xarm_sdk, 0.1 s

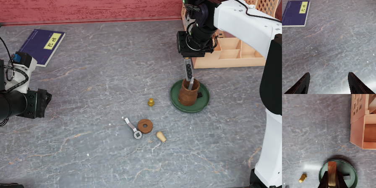R 429 -170 123, 30 10 -95, 3 -99 -10, 12. L 264 261 164, 67 -18 -72, -25 -97 0, 64. Camera -117 4 714, 56 -3 -83, -5 -100 0
right.set_servo_cartesian([428.8, -170.0, 122.9, -174.2, -17.7, 0.1])
right.set_gripper_position(109)
left.set_servo_cartesian([264.3, 260.5, 164.1, 179.7, -43.6, -14.3])
left.set_gripper_position(591)

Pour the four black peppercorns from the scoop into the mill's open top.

right.set_servo_cartesian([432.2, -165.9, 133.3, -174.7, -25.1, -0.4])
right.set_gripper_position(0)
left.set_gripper_position(581)
